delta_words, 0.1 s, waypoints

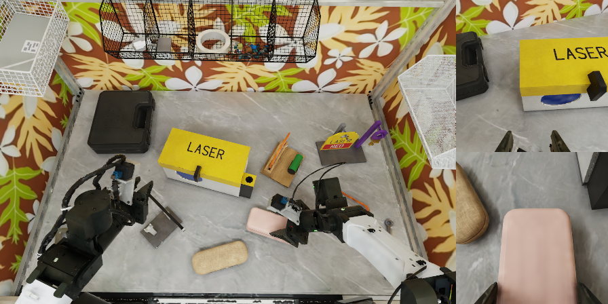R 150 782 169, -68 72 9, 32 18 93, 67. L -199 626 232, 28 49 83, 95 0 -32, 32. Camera 834, 1 89 46, 100 -1 0

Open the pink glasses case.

R left 2 up 7 near 1 tipnear 8 tipleft 4 close 5 L right 0 open 1
